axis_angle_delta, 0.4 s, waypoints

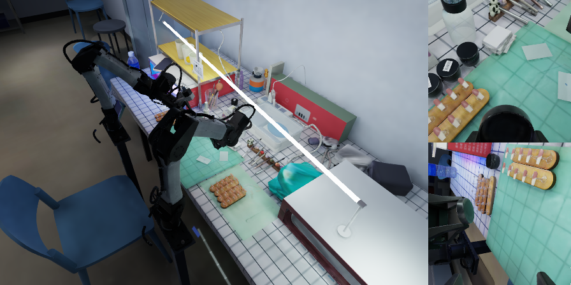R 311 -85 147, 5 88 -48, 21 -48 -85, 55. L 299 62 136, 51 -65 -56, -76 -64 6, 38. Camera -133 -806 907, 39 60 -70, 84 -55 -1

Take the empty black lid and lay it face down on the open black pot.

right position: -2.1 0.9 4.7; rotation: 0.82 0.57 -0.10 23.4; gripper: 5.6
left position: -0.7 -3.9 6.1; rotation: -0.73 -0.64 0.24 25.4; gripper: 3.3
